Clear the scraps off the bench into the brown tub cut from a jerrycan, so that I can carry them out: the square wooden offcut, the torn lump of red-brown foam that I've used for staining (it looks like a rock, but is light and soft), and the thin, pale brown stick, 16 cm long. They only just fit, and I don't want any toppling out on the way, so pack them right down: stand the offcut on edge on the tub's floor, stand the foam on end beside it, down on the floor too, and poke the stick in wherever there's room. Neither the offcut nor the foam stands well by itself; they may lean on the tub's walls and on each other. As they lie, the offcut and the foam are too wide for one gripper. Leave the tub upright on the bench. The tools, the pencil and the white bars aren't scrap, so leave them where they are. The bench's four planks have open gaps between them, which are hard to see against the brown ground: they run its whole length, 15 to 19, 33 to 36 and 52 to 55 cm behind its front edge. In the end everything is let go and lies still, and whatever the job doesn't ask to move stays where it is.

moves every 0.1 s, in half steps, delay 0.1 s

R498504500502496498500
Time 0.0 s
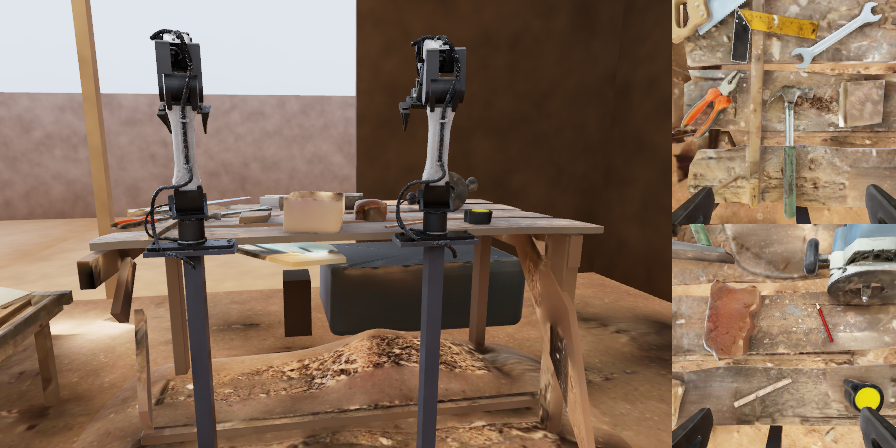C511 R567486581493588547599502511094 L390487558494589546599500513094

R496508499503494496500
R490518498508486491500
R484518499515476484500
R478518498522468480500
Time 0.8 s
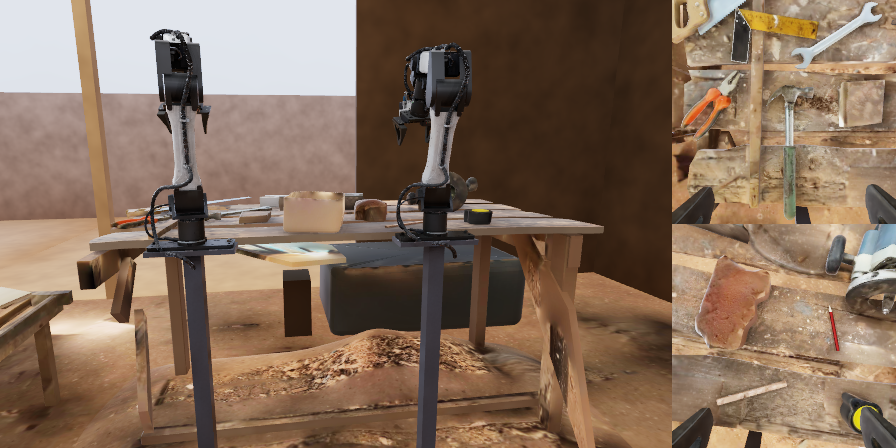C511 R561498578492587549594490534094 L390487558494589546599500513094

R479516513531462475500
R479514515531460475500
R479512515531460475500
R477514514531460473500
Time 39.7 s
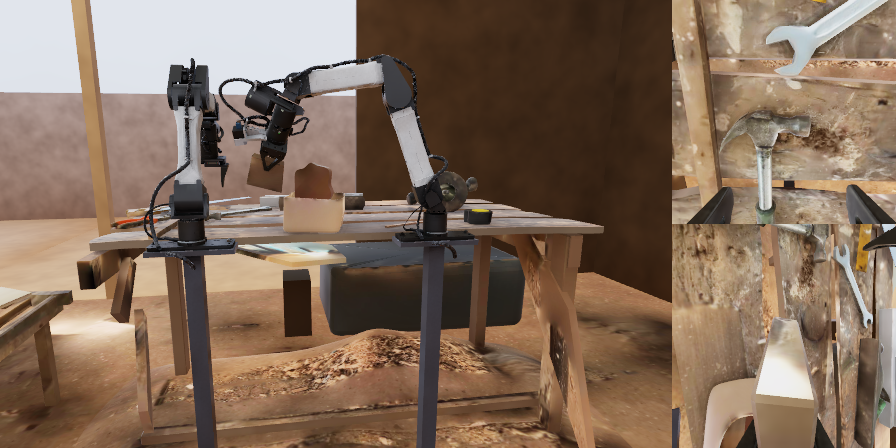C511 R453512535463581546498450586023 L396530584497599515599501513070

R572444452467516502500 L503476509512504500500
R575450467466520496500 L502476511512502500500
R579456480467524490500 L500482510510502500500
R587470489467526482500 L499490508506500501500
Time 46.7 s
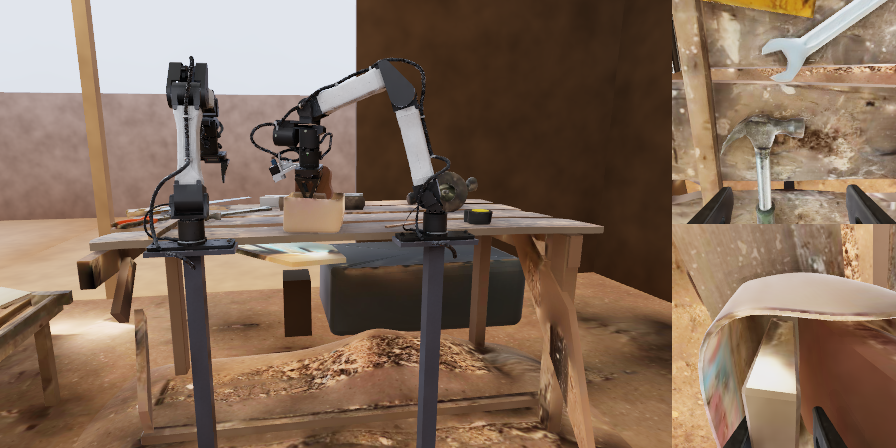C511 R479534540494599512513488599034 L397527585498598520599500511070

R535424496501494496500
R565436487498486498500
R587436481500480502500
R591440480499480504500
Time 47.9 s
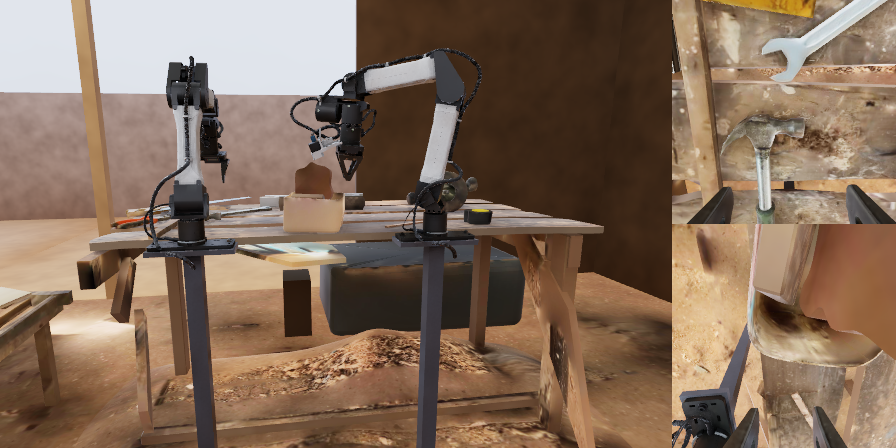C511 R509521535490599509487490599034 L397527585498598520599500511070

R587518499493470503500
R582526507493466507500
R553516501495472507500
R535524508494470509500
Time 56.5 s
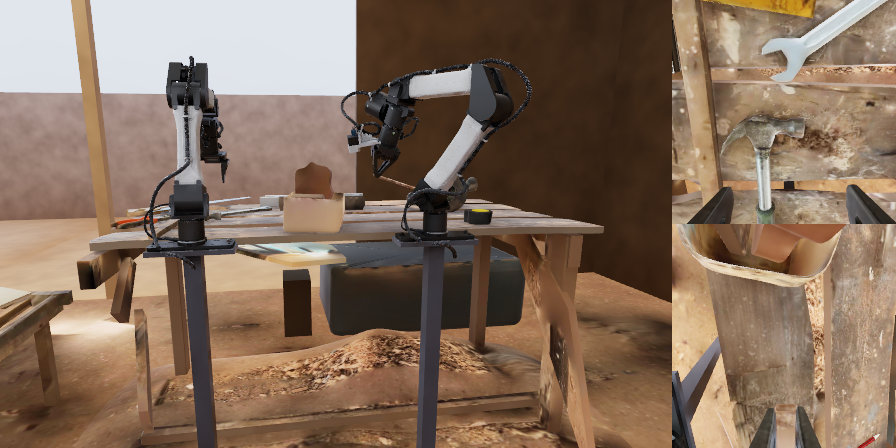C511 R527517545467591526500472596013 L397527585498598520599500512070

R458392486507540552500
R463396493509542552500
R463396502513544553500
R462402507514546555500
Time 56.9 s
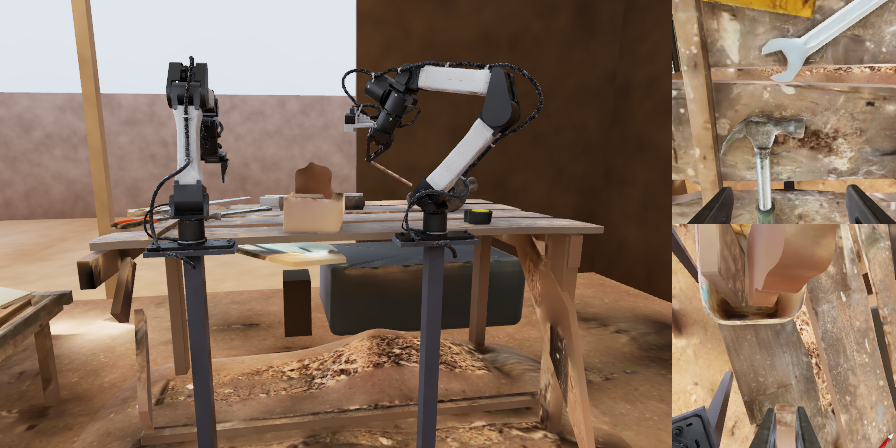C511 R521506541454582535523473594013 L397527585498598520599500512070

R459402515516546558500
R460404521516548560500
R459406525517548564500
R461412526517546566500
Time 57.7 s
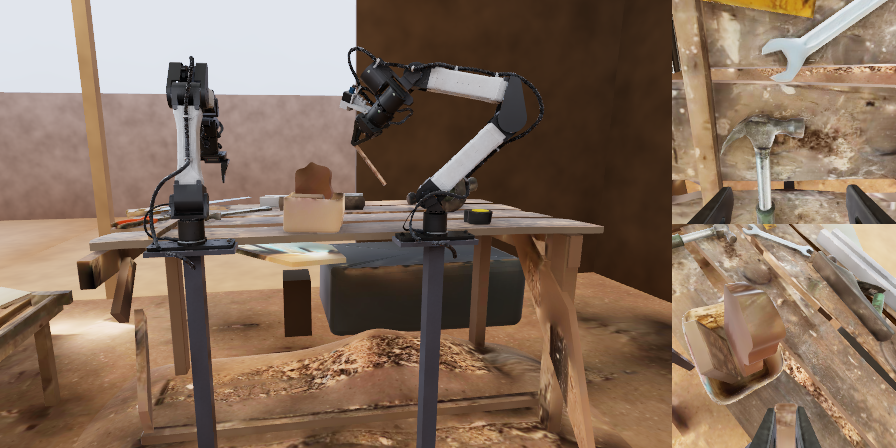C511 R511497543445558560562481576013 L397527585498598520599500512070

R464450530512540569500
R464450528512538569500
R469450525511534565500
R474444522509530561500
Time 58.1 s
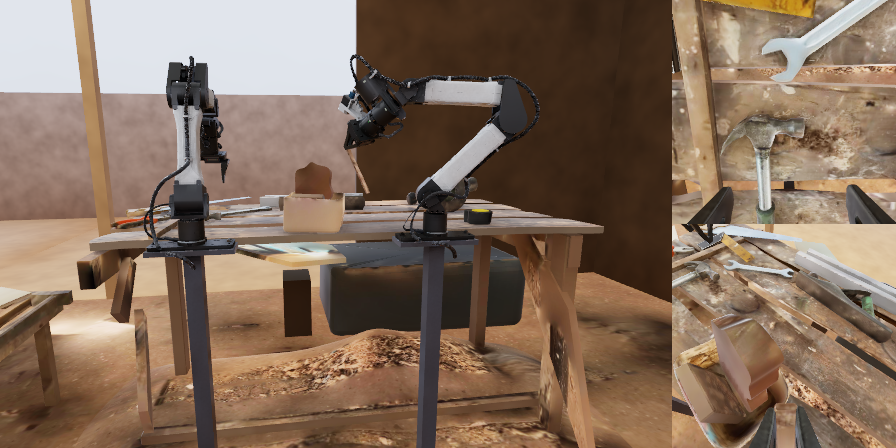C511 R506499545445546570575490566013 L397527585498598520599500512070

R482444519507522550500
R485450518506520546500
R483458513507518542500
R481464513507518542500
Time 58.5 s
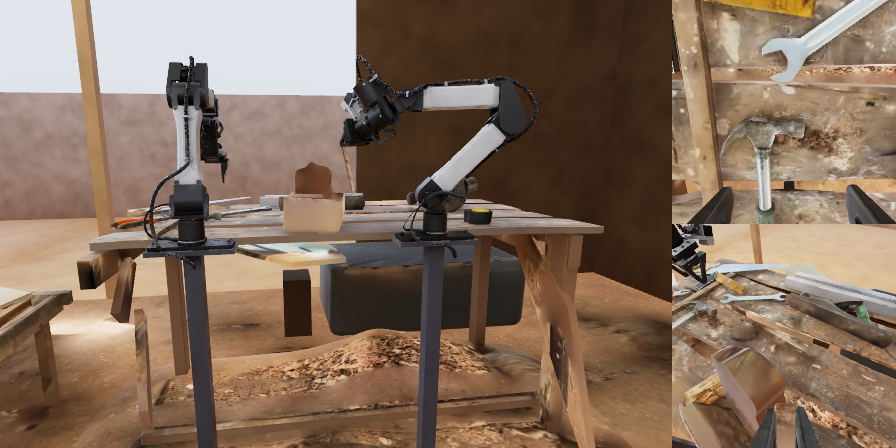C511 R504497548445534576582502558013 L397527585498598520599500512070

R480464511507518542500
R486462510504514535500
R491460506503510529500
R495460505504506523500
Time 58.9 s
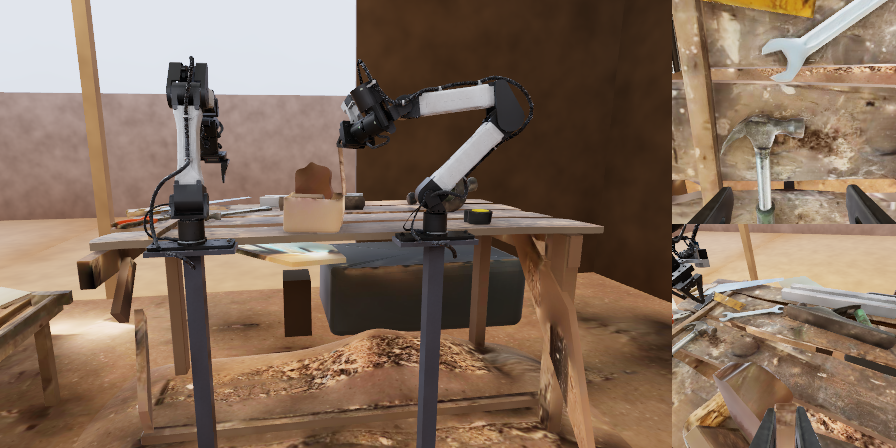C511 R502497549447529580584508553013 L397527585498598520599500512070

R497464504502504521500
R498468502503504517500
R500470502503504515500
R500474500502502513500
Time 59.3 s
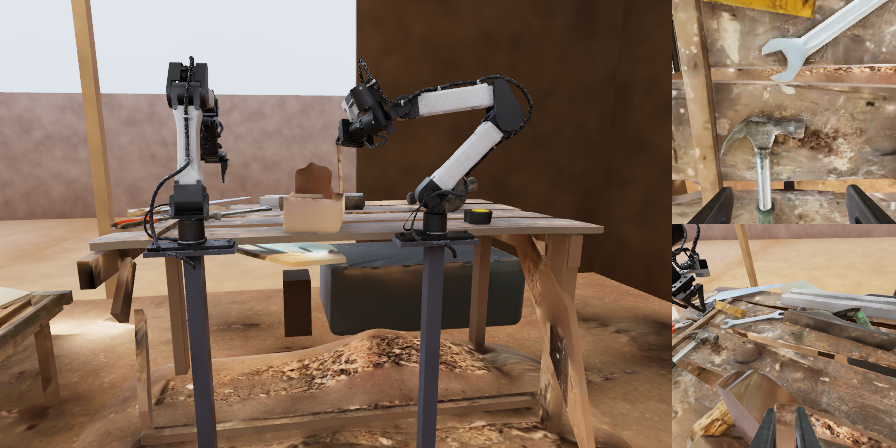C511 R502495549447526581585511552013 L397527585498598520599500512070

R500480500502502511500
R500484500501500506500
R502488498
R502494500
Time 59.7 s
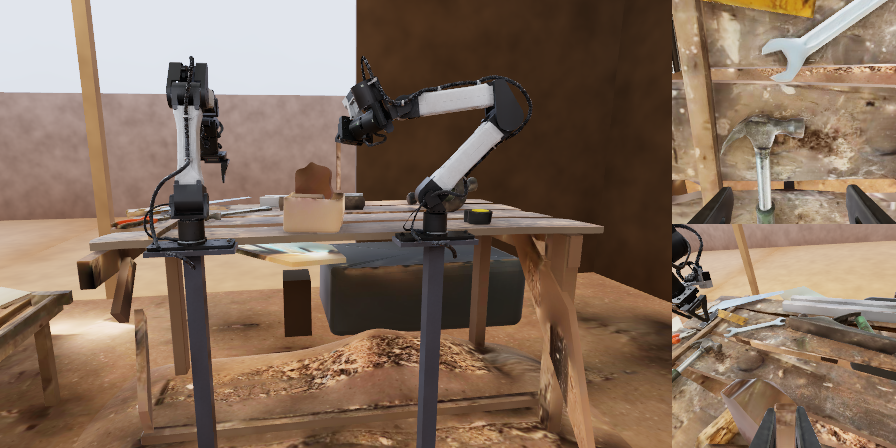C511 R502493549447524581585514551013 L397527585498598520599500512070

R500496500
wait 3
R500506500
R500512500498500502500
R502532498497498504500
R504552499495498507500
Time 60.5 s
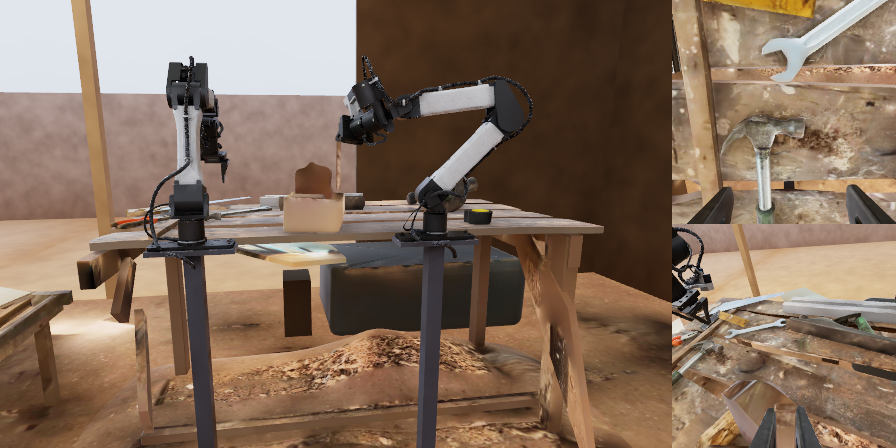C511 R502493549446523581584515551013 L397527585498598520599500512070

R505576497493498507500
R501580496490498510500
R497578493488496512500
R497574493487496514500
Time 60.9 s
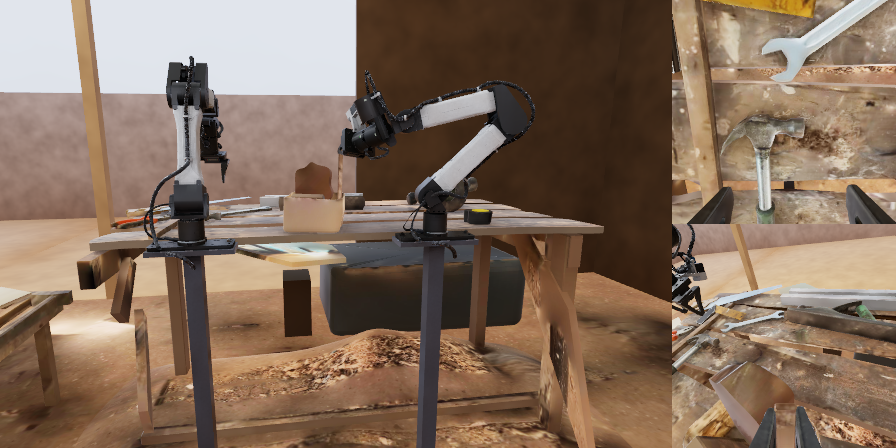C511 R503505549447524581584518550013 L397527585498598520599500512070

R495568493488494512500
R493562495488494508500
R493550495491494504500
R493546495491496503500
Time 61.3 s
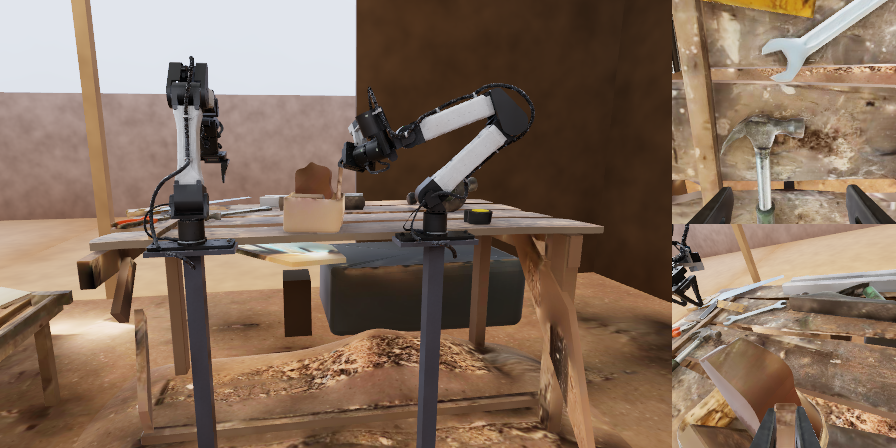C511 R503513548445524580583525550012 L397527585498598520599500512070

R493544495492496501500
R493542495492496501500
R493542493492494499500
R495542493494494499500
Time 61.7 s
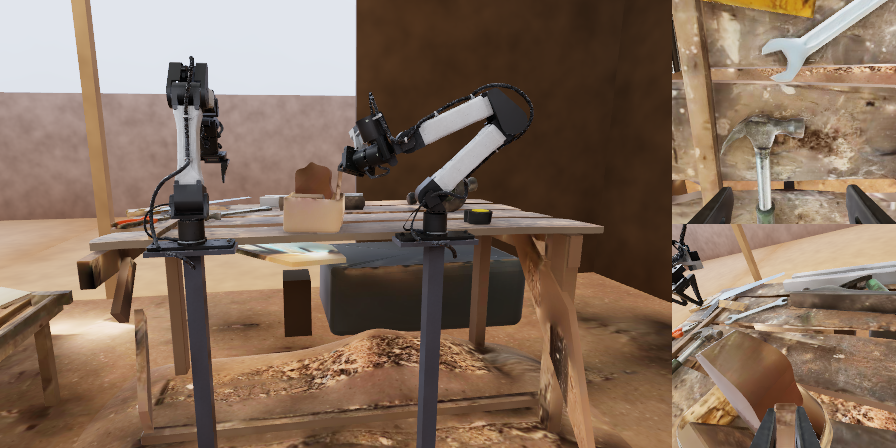C511 R503515548444525579582528549013 L397527585498598520599500512070

R496540491494494497500
R494542491496496497500
R494534491496496497500
R497532493497496495500
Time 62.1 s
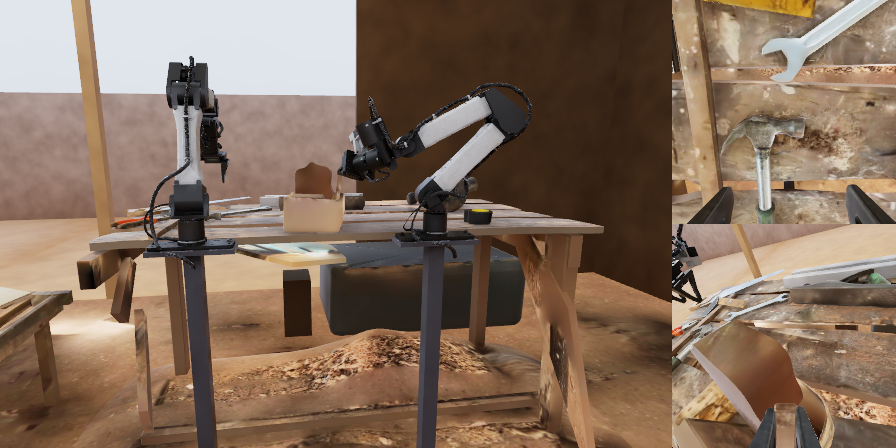C511 R503519548444525579582528549013 L397527585498598520599500512070

R499524494
R501522494496498497518
R501524494496498497518
R501524496497498495511
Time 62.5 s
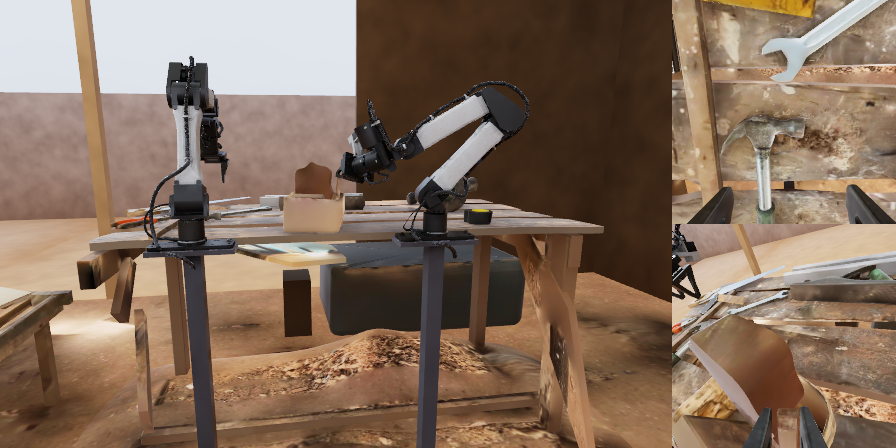C511 R502520548444526578582529550029 L397527585498598520599500512070

R500520498
R500512498
R498508498
R498508498
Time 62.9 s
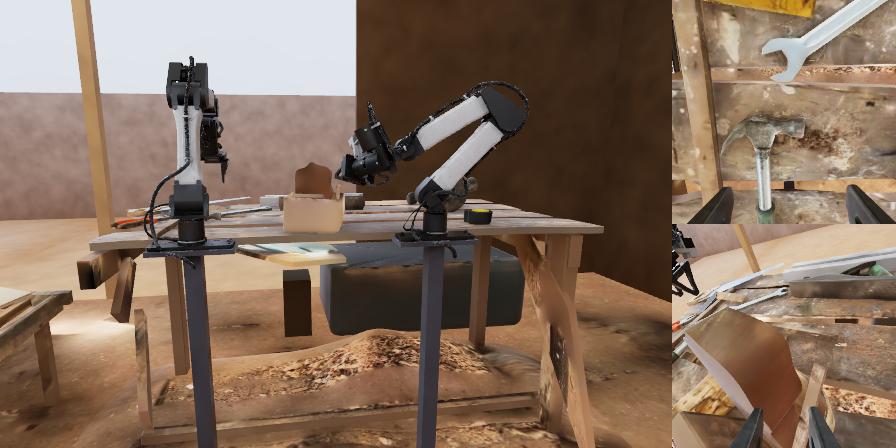C511 R503521547444527578582528549029 L397527585498598520599500512070

R498506498
hold
hold
hold
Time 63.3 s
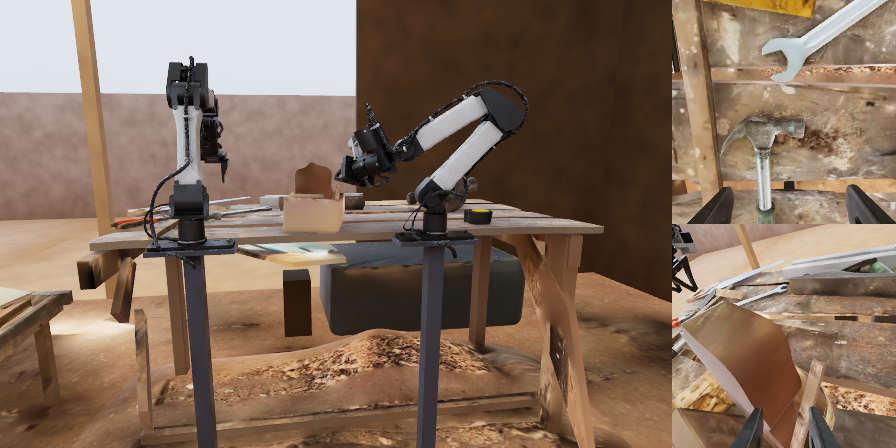C511 R503522547444528578582528550029 L397527585498598520599500512070

R503496496
R505490493
R513478484
R522464480
R533438484498504498500
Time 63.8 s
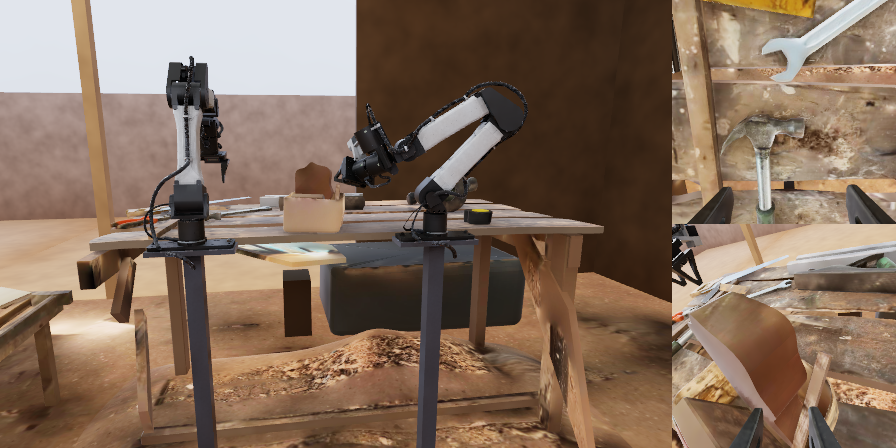C511 R503522544441529575580528553029 L397527585498598520599500512070

R540420493496506497500
R550408503493508493500
R558412506493506484500
R562418507489504480500
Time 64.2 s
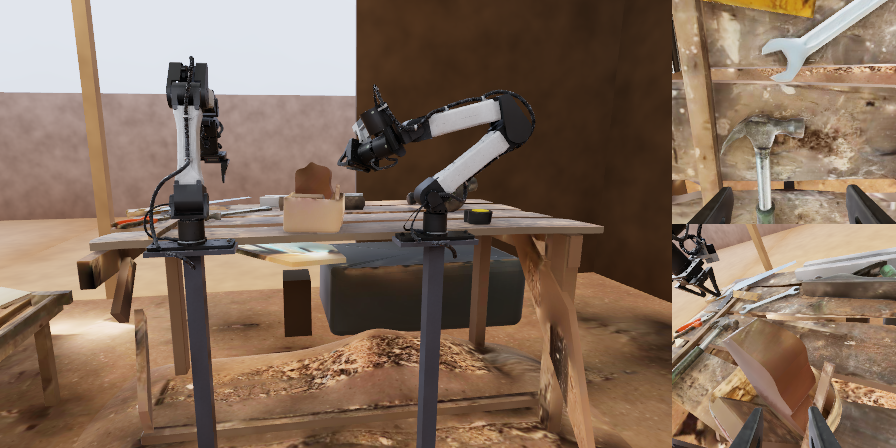C511 R506507542439530574579533552029 L397527585498598520599500512070

R562422505488500476500
R550456505490498478500
R538486503493500482500
R528512501497500485500
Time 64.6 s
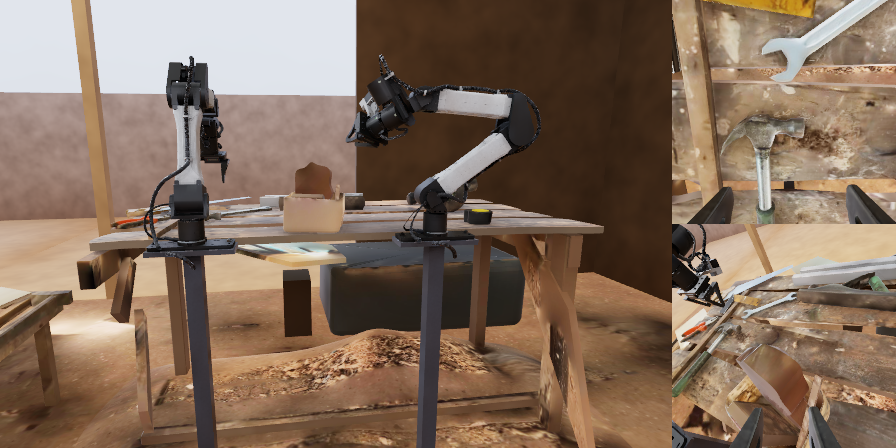C511 R512496542441537571580531551029 L397527585498598520599500512070

R520508500498500489500
R516498501
R514494502
R511488504
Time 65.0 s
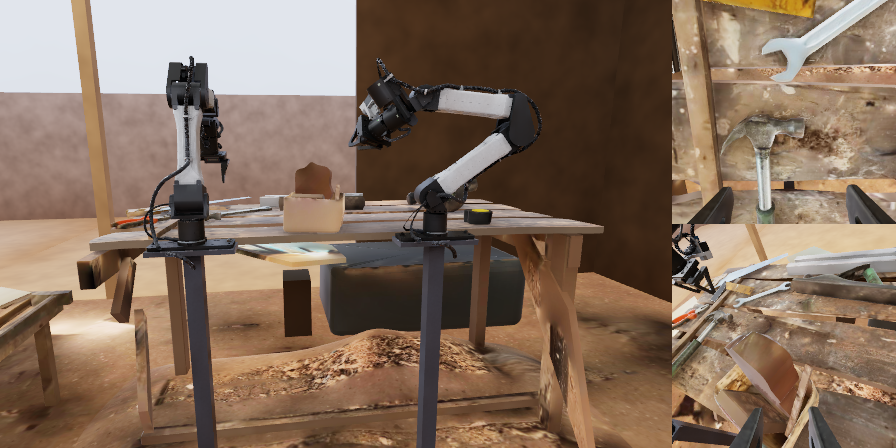C511 R513499542442540571581527551029 L397527585498598520599500512070

R508486503
R504488503
R502494502
hold
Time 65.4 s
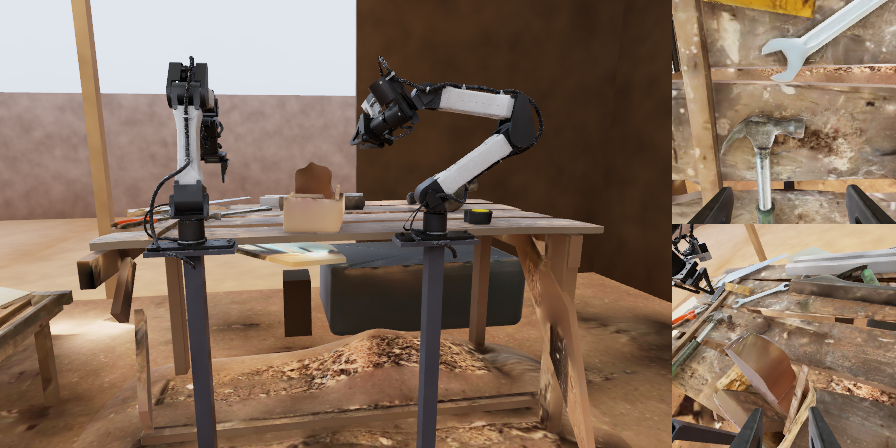C511 R514497542442540571581528551029 L397527585498598520599500512070

hold
hold
hold
hold
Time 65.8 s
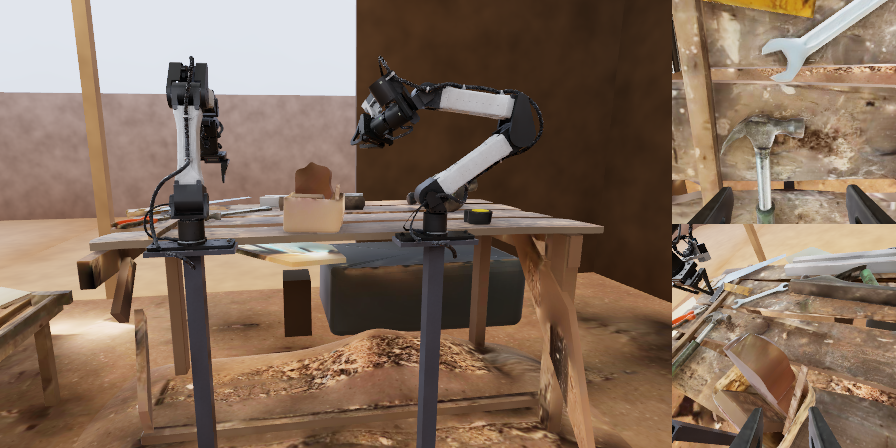C511 R514497542442540571582528550029 L397527585498598520599500512070

hold
hold
hold
hold
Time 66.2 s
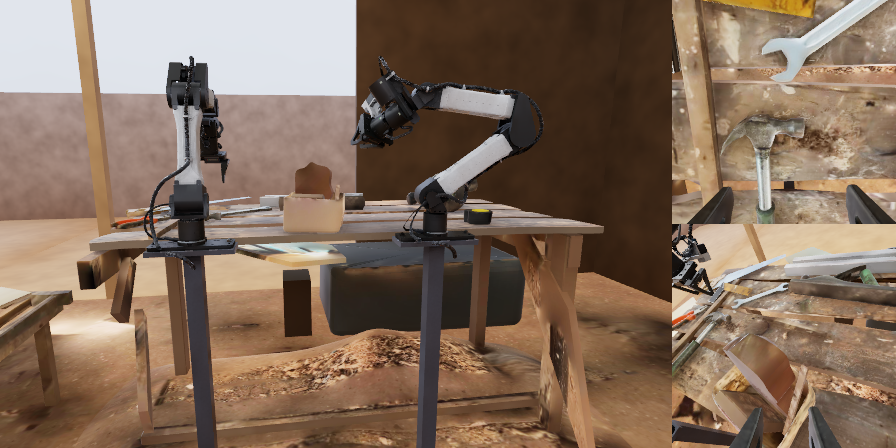C511 R514497542442540571582528550029 L397527585498598520599500512070

hold
hold
hold
hold
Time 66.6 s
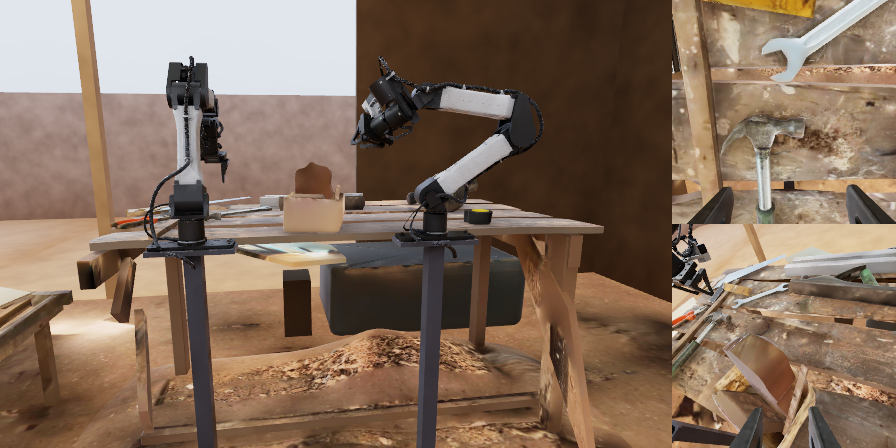C511 R514497542442540571582528550029 L397527585498598520599500512070

hold
hold
hold
hold
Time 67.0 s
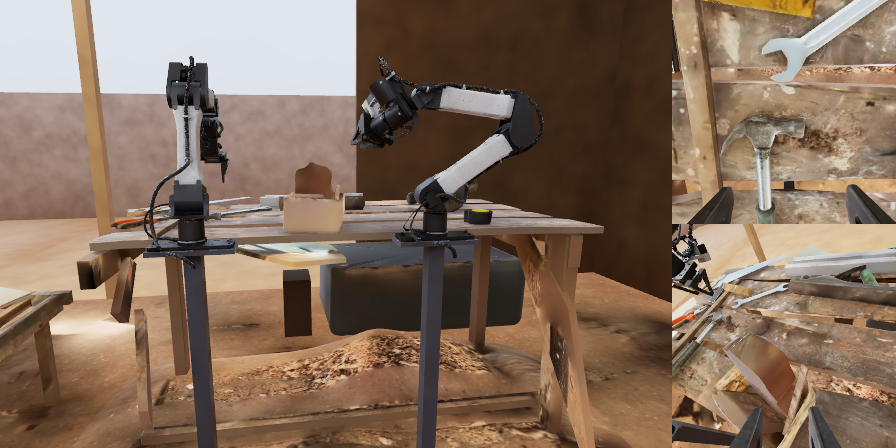C511 R514497542442540571582528550029 L397527585498598520599500512070

done
